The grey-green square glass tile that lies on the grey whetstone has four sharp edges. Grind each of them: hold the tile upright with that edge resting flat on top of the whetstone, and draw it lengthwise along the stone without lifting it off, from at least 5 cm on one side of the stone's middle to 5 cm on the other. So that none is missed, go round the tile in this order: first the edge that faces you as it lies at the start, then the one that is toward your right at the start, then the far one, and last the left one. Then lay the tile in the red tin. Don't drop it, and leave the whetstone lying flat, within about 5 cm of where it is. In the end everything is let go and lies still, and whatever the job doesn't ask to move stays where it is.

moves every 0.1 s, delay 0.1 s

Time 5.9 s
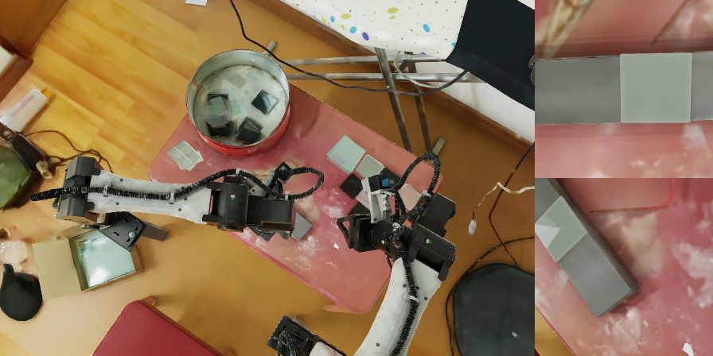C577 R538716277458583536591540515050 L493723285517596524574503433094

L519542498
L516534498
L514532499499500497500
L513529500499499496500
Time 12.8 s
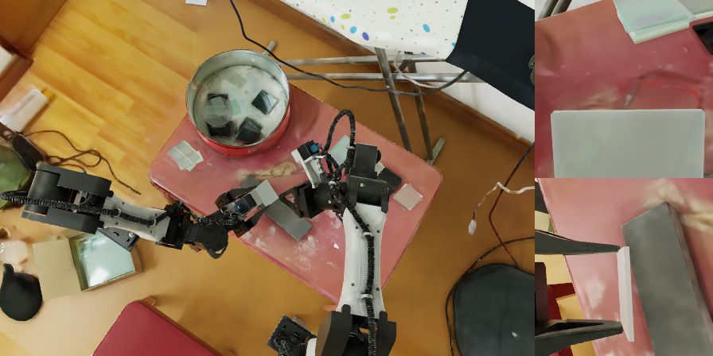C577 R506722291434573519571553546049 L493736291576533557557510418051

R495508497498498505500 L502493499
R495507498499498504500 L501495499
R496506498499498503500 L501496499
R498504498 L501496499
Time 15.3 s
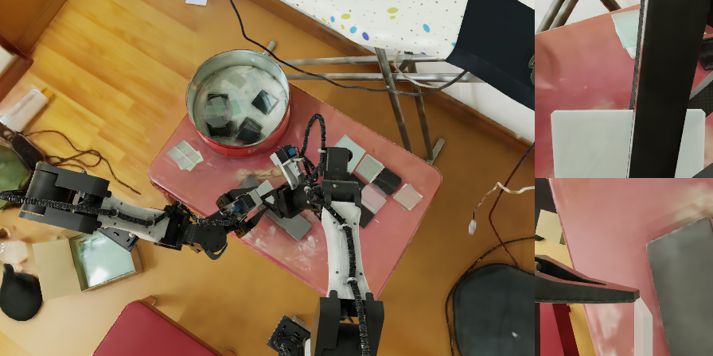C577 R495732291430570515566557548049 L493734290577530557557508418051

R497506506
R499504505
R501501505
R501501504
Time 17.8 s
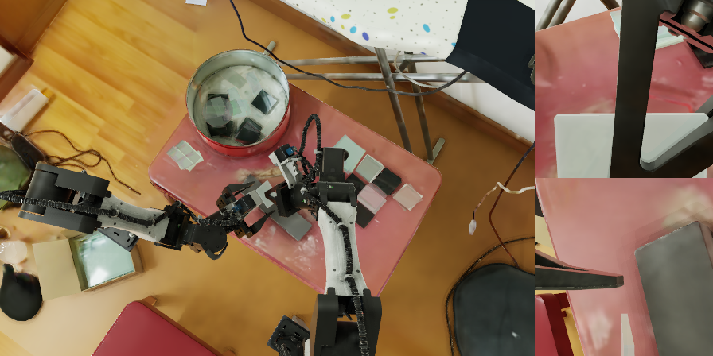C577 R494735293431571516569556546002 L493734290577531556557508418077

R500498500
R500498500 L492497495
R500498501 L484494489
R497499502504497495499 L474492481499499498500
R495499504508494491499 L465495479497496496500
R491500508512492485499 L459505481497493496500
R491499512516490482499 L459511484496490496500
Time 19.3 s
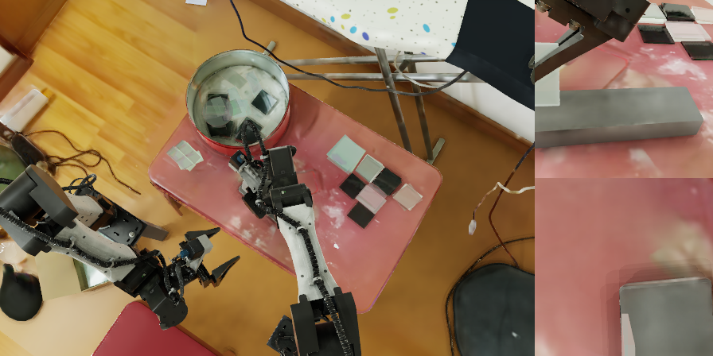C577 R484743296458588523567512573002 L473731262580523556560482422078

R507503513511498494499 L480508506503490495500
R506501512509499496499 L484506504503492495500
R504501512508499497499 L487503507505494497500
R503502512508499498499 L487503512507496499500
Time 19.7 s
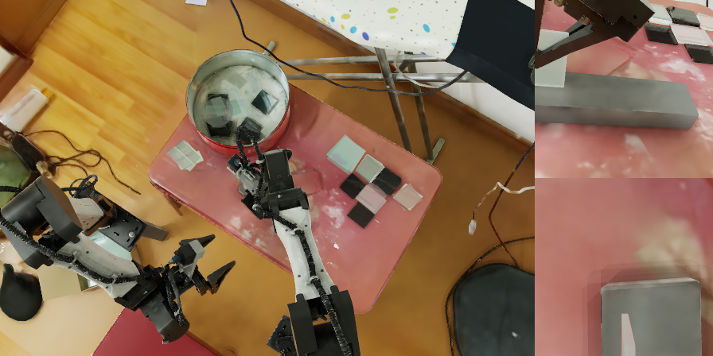C577 R485746297463589527566505575002 L471733260577522560563474427078

R503504510507499498499 L490502512508497500500
R503504509506499498499 L492501510508497500500
R503504509506499498499 L493501509508498501500
R503506509505499498499 L493501509509498501500
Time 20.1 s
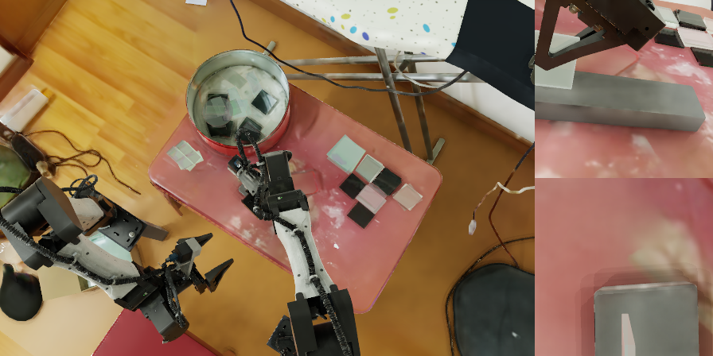C577 R485747297463588529566504575002 L470733260576522561564473429078

R503507508505499498499 L494501507508499501500
R503505509504499498499 L495502505506499501500
R503504508504499498499 L496503504504500501500
R503504508504499497499 L497503503
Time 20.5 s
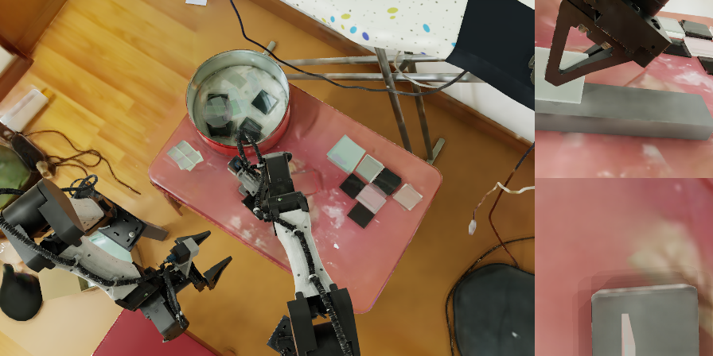C577 R485748297462588530566503575002 L468732262576518563566477428078

R503504508504499497499 L498503502
R503504507503499497499
R502504506502499498499
R502504504
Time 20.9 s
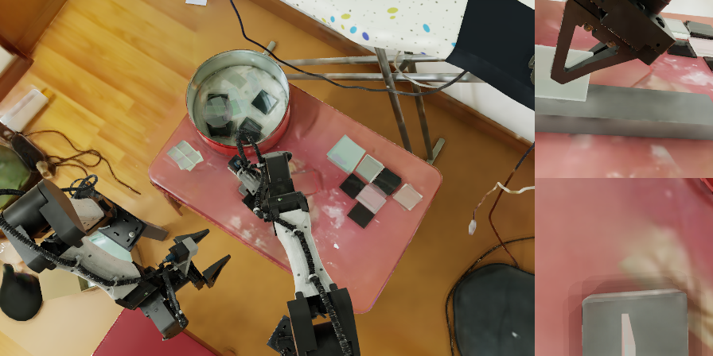C577 R485748299463587532566500575002 L468733263575517564566478428078

R501503503
R501501502
R501501502
R501501502
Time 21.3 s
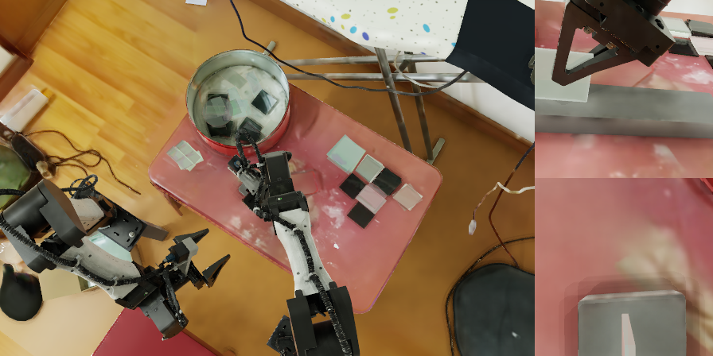C577 R485749299464588532565500576002 L468733263575517564566480428078

R501501502
R501501502
R501501502
R504502500500500499499
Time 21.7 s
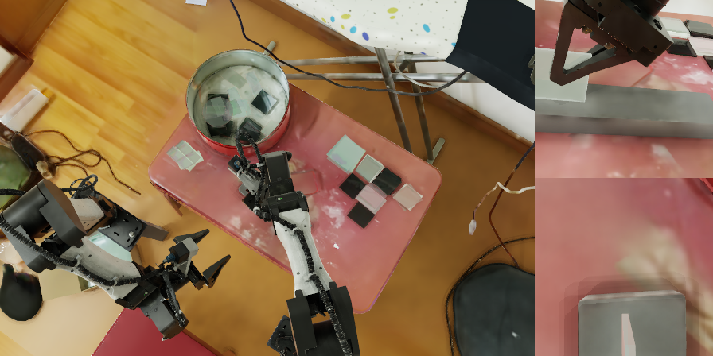C577 R485749299464588532565500576002 L468733263575517563566479428078

R507503497499500498499
R509504495498500497499
R510504492498500497499
R512504489498500498499
R515504487498501498499
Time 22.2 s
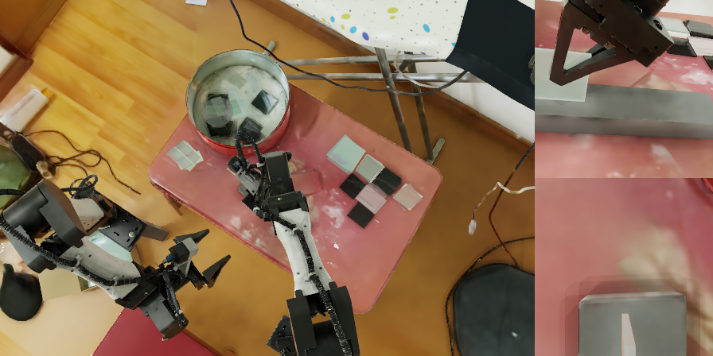C577 R485749299463587532564499577002 L468733263575517563566479428078

R518505484497501498499
R521505482496502497499
R523505479495503496499
R525506477494503495499
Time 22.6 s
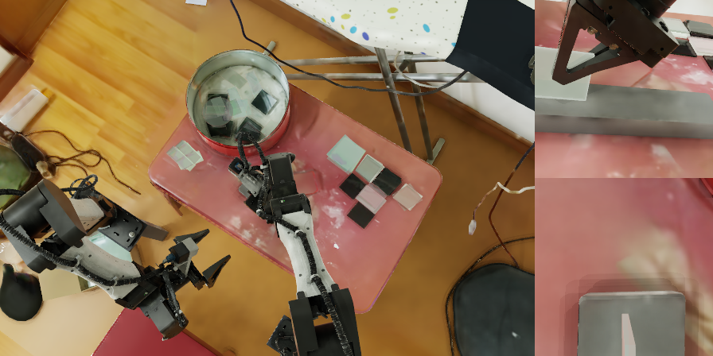C577 R486749298461586533562498578002 L468733263575517563566479428078

R525506476494503495499
R525506474493503495499
R524506472493503495499
R522506472492503496499
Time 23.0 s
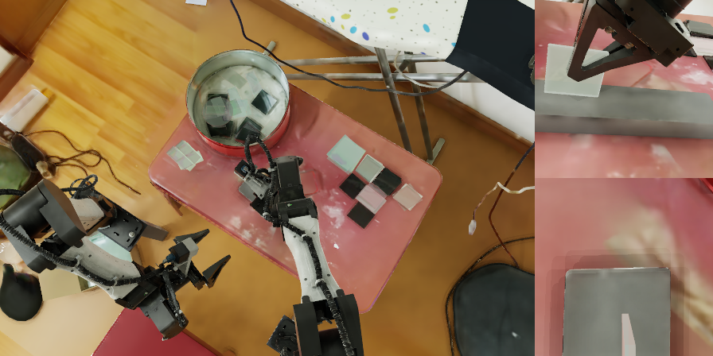C577 R490749298462585535563496578002 L468733263575517563566479428078

R521506471492503496499
R521506471491503496499
R521506469491502497499
R521506468491502497499
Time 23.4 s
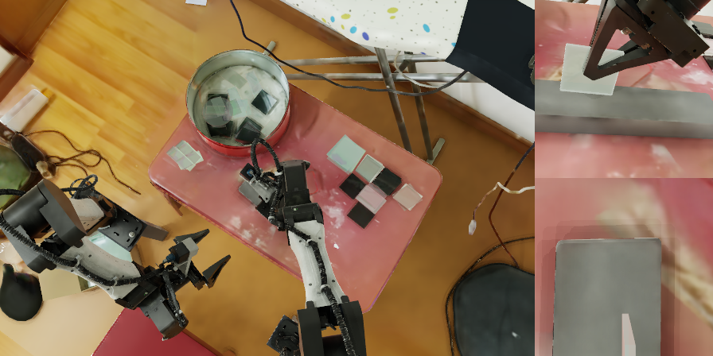C577 R493749296463585536563494577002 L468733263575517563566479428078

R520506467491502497499
R519506467490502497499
R518506467490502497499
R518506466490502498499
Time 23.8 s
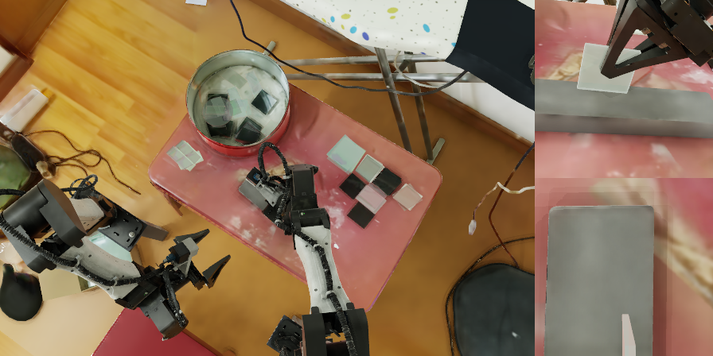C577 R497749294463585537563493577002 L468733263575517563566479428078

R518506465490502498499
R518507465490503498499
R516507466490502498499
R515507466489502498499
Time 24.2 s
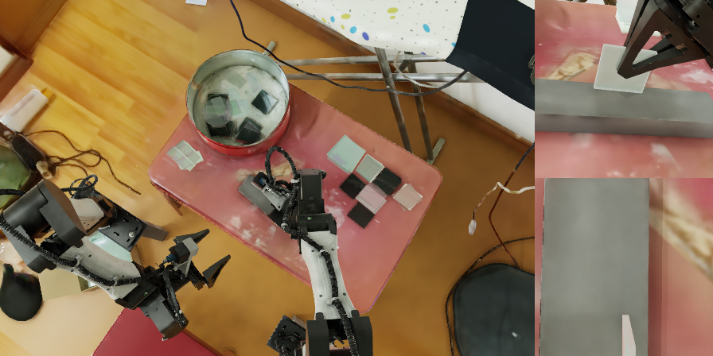C577 R500748292464585538563493577002 L468733263575517563566479428078

R515507466489502498499
R516507464489502498499
R517507463489502498499
R516507463489502498499
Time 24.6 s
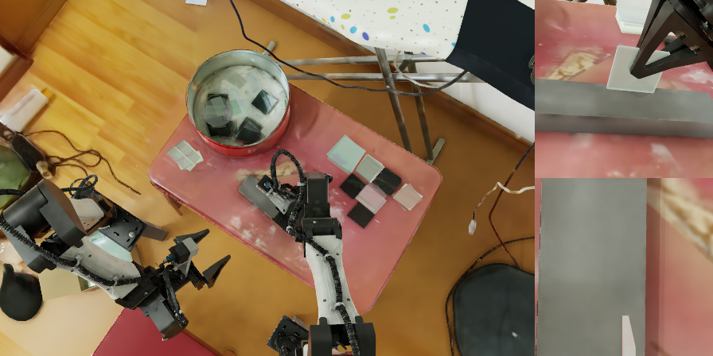C577 R503748290464585538563492577002 L468733263575517563566479428078

R515507463489502499499
R515507463489502499499
R515508463489502499499
R514508463489502499499
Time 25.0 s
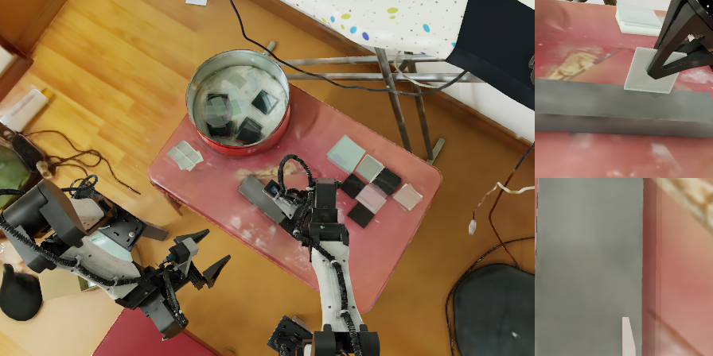C577 R507748288464585538563492577002 L468733263575517563566479428078

R513508463489502499499
R512508463488502499499
R512508463488502499499
R512508463489502499499
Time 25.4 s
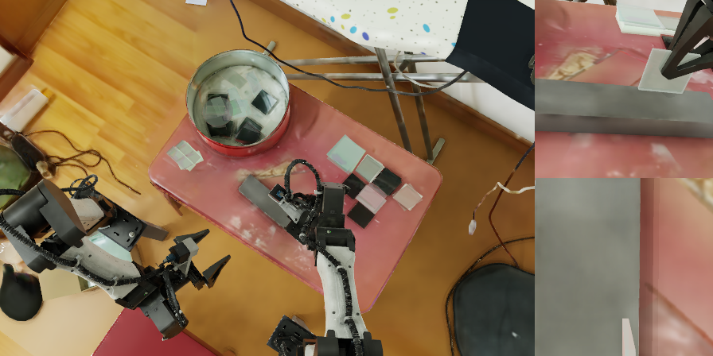C577 R510748285464585538563492577002 L468733263575517563566479428078

R513508462489502500499
R511508463489502500499
R506505468489502501499
R500502471490502502499
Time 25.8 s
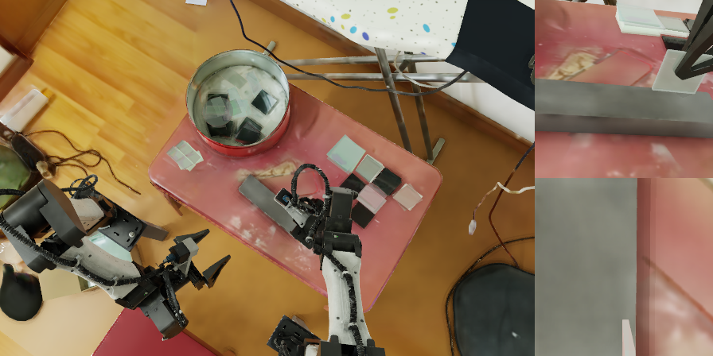C577 R513748283464585539563491577002 L468733262575517563566479428078

R498499473490502502499
R497499474490502502514
R496498476491502503507
R497499477487503497500
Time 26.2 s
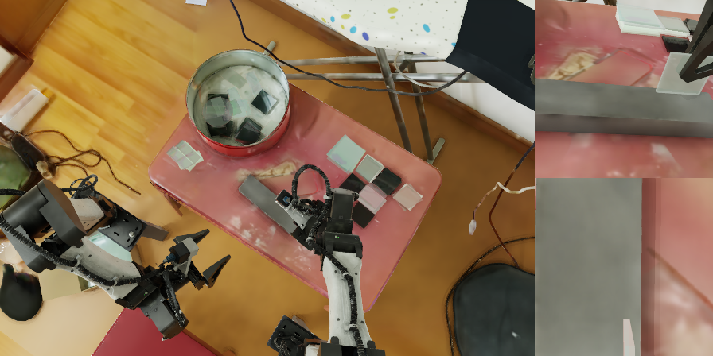C577 R513749282465586537563493577008 L468733262575517563566479428078

R498497481485503492500
R501496482482503487500
R501496484480503484500
R503498483478505483500
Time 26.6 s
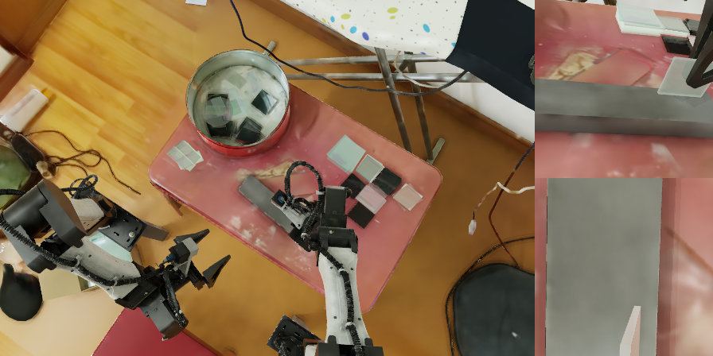C577 R513749280473592529562493578007 L468733262575517563566479428078

R504499481478506482500
R505498480478506481500
R505497479478506480500
R504495481478506480500
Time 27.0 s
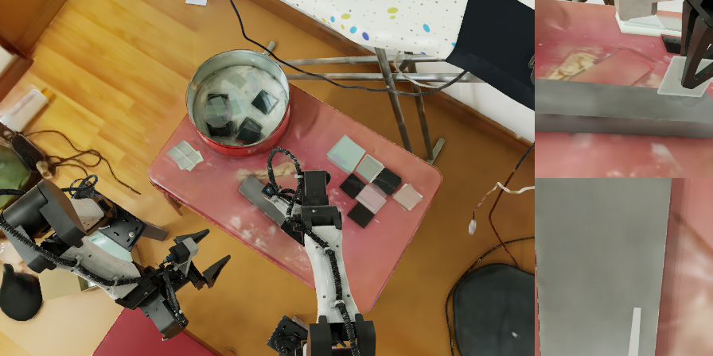C577 R513750280491599514560494580007 L468733262575517563566479428078

R504495480478506480500
R504493480478507479500
R504492479477507478500
R503491480479506480500
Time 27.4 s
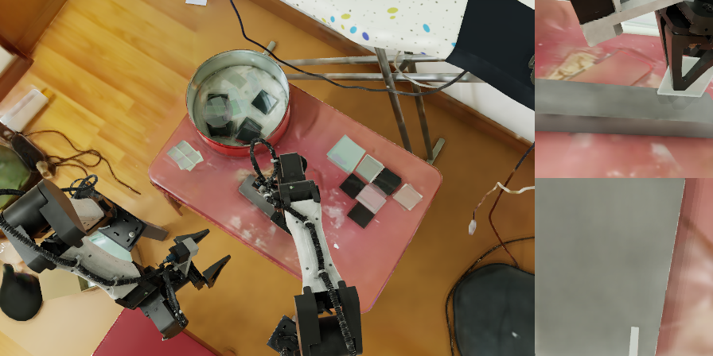C577 R512751282509600499560495580007 L468733262575517563566479428078

R503489480480506481500
R504488479481506482500
R505486478485506486500
R507486476488505490500
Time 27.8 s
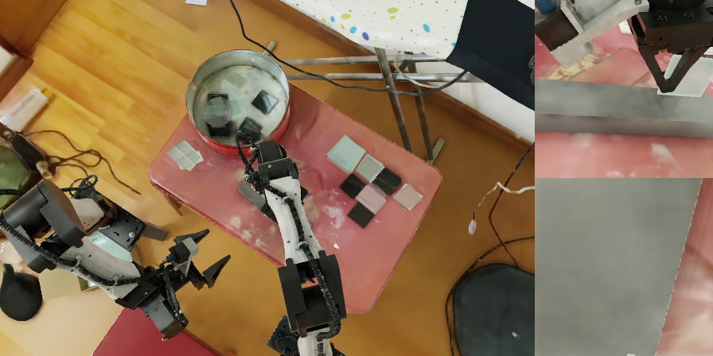C577 R511752283524596487560496580007 L468733262575517563566479428078

R508485474490505493500
R507485478492504495500
R505486480493504496500
R505486481493504496500
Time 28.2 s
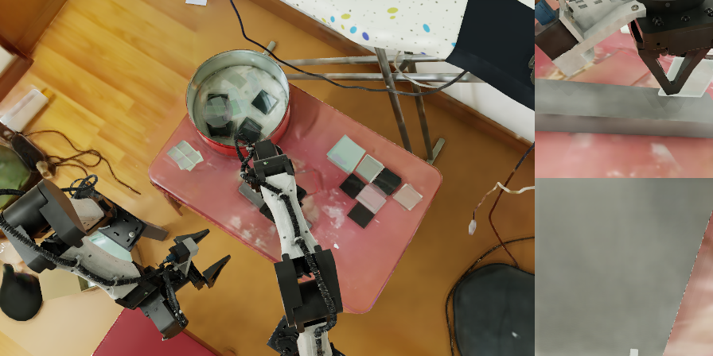C577 R511752282528594483561496579007 L468733262575517563566479428078

R504487483494503496500
R503488485495502497500
R502491488496501498500
R502493491497500499500
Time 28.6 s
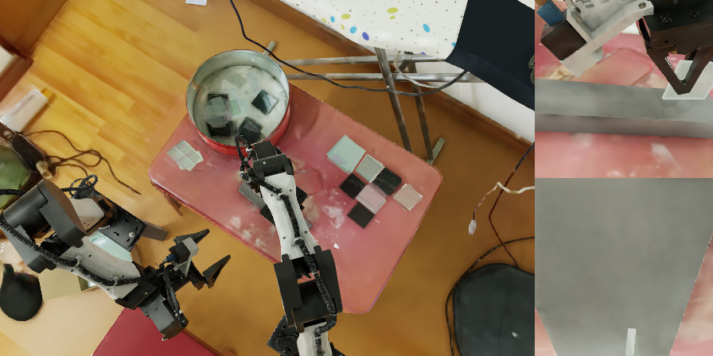C577 R512751279530593478564497577007 L468733262575517563566479428078

R501494495
R500495498
R500496500
R499497501
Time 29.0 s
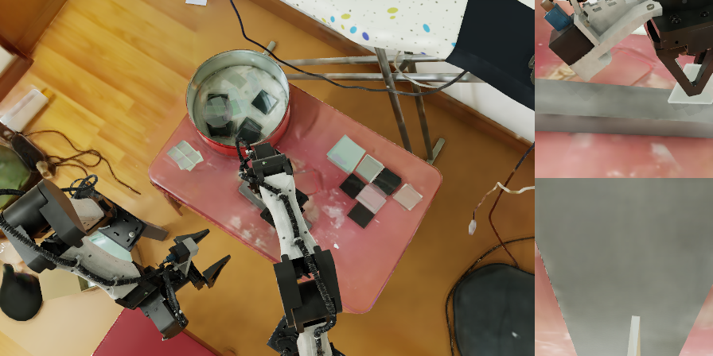C577 R513750277531592475564499577007 L468733262575517563566479428078

R499497502
hold
hold
hold
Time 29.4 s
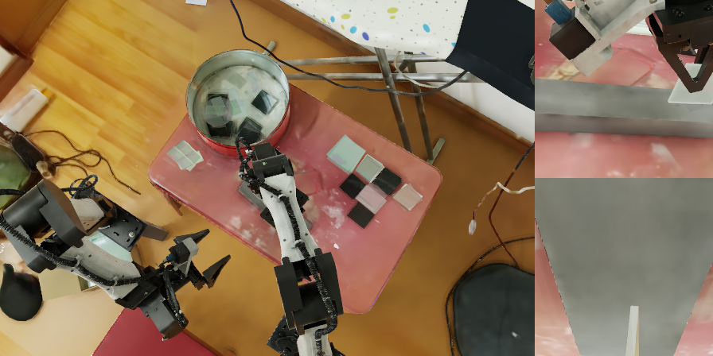C577 R513749277531592476564498577007 L468733262575517563566479428078

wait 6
R500501501500500500493
R500501501500500500493
hold
hold
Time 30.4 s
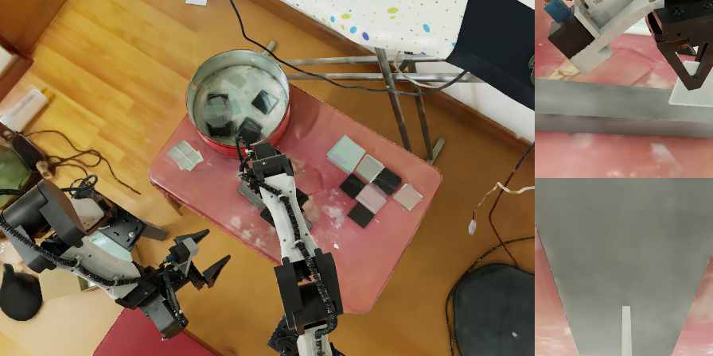C577 R513748277531592477564498577002 L468733262575517563566479428078

hold
R498489501505500507499
R497477502510500513499
R493470505515500519499
R491470507517500522499
R488482510517500523499
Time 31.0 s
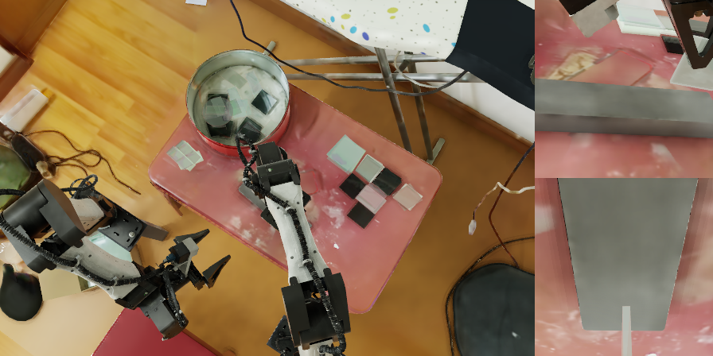C577 R511740278522597487564496577002 L468733262575517563566479428078

R483493512516499523499
R479500516516498524499
R476501521518498525499
R475501525520499525499
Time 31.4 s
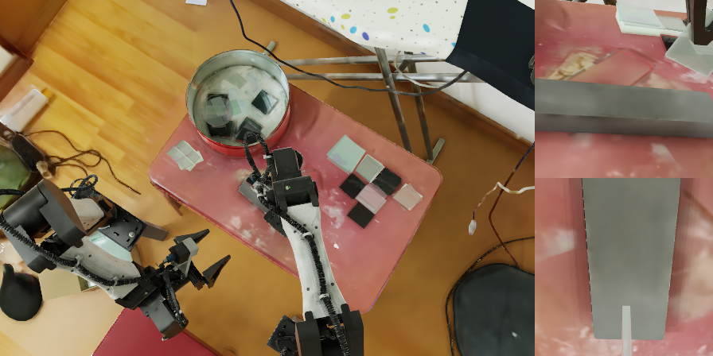C577 R508736280502600501565498576002 L468733262575517563566479428078

R474501528521499526499
R472500531523499526499
R471498532524499526499
R471496534525499526499
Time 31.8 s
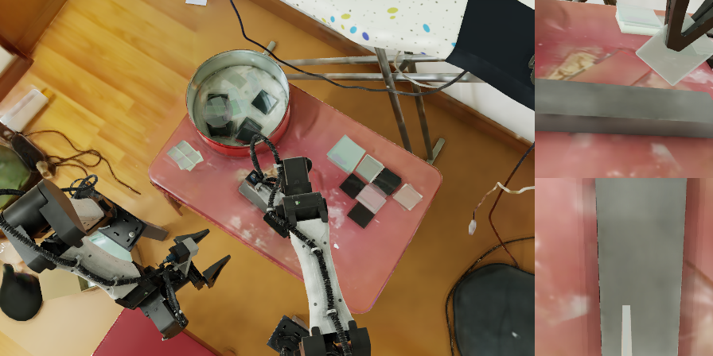C577 R502737283482597516565500576002 L468733262575517563566479428078

R471493535525499527499
R472491536526500528499
R473489535526500528499
R474486534526500528499
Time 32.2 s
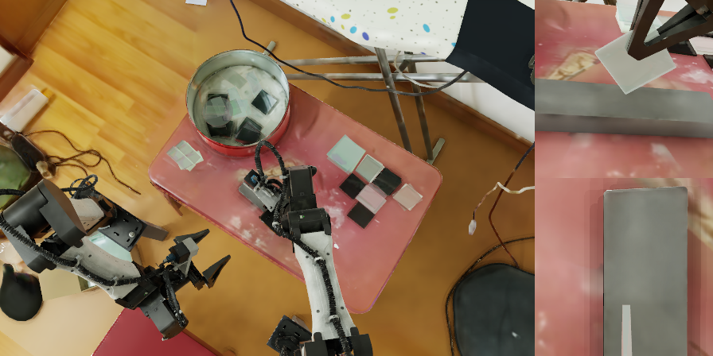C577 R495740288462587531565501576002 L468733262575517563566479428078

R476481534527500528499
R478480532528501529499
R481479529529500529499
R484478525529500529499
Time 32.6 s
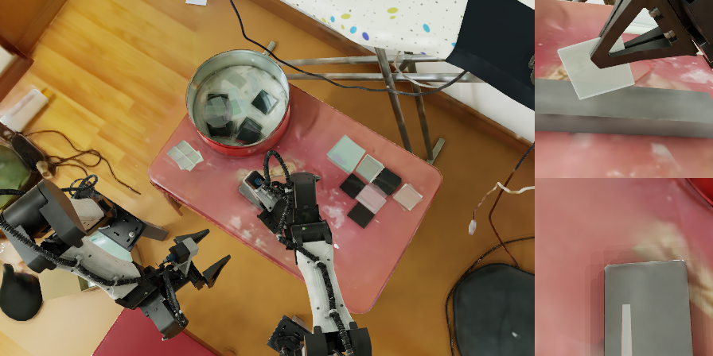C577 R489742293446572544566503575002 L468733262575517563566479428078

R487477524530499528499
R491483520524499522499
R493491516518498515499
R495495512514498510499
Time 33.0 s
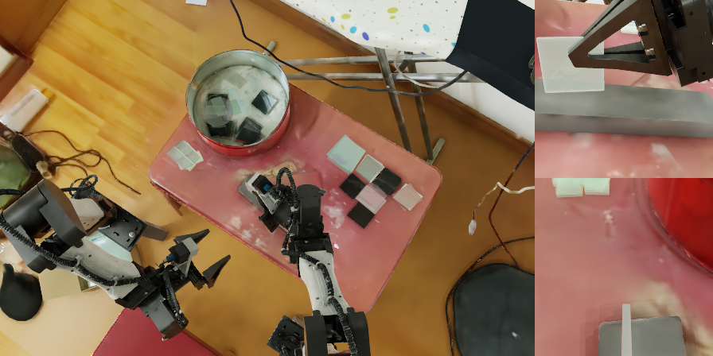C577 R486742296435551556567503574002 L468733262575517563566479428078

R497500509511498507499
R499503505508498506499
R499505503507498505499
R500505502506499504499
